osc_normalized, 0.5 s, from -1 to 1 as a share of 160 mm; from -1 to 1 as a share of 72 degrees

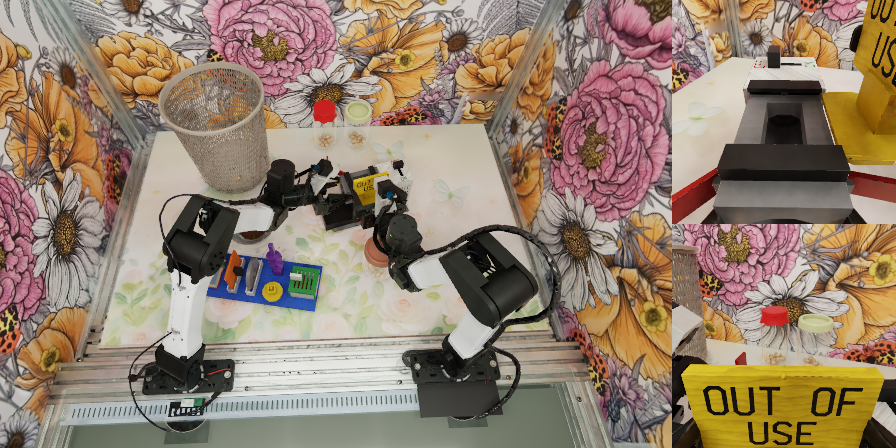R 390 -130 176, 97 26 0, 26 -97 0, 88. L 437 -66 112, 26 -94 -20, -96 -27 -1, 56. Camera -155 -19 937, 51 -2 -86, -4 -100 0

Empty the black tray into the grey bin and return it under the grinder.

[0.036, 0.006, -0.002, -0.003, -0.001, 0.007, -0.61, 0.000, 0.000, 0.000, 0.000, 0.000, 0.000, 0.00]
